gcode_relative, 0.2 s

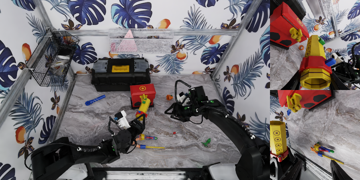R 283 -128 187, 22 67 -71, -8 -71 -70, 52. L 255 29 202, 88 -47 -8, -16 -44 88, 48. Camera -122 54 900, 63 1 -78, 1 -100 0

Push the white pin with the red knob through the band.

T1 G91 G1 X-5.5 Y-0.5 Z-17.1 A-9.3 B-3.5 C11.0 S52.0
T2 G91 G1 X-3.7 Y17.7 Z-6.2 A-4.5 B1.0 C3.7 S37.6
